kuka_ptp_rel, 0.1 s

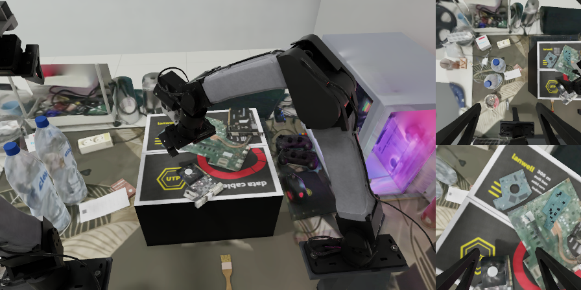R joints 50 118 89 -37 11 15, 329 43 274, 38 17 -91, 53 -85 6, 92. L joints 14 76 98 -83 6 12, 273 360 525, 47 2 -88, 1 -100 -2, 92. Camera -266 8 820, 73 -7 -68, -9 -100 0

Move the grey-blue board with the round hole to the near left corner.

R: PTP_REL {A1 -0.97, A2 2.81, A3 3.89, A4 -0.34, A5 -1.15, A6 -2.09}
R: GRIP(92.0)
